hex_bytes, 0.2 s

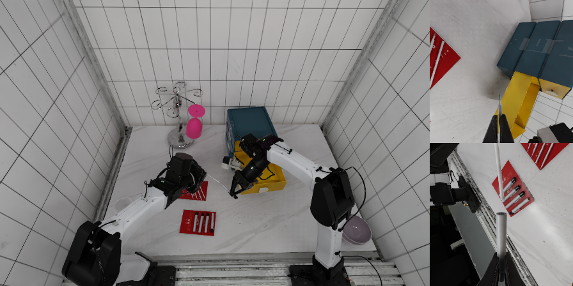R 73 737 377, -58 71 -40, 51 70 49, 9. L -40 735 459, 48 63 62, 38 -78 50, 2. Camera 906, 0 77 64, 100 -1 0

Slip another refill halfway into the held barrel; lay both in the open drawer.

800800800800800800FFF7C98078067FB7CD816FFF
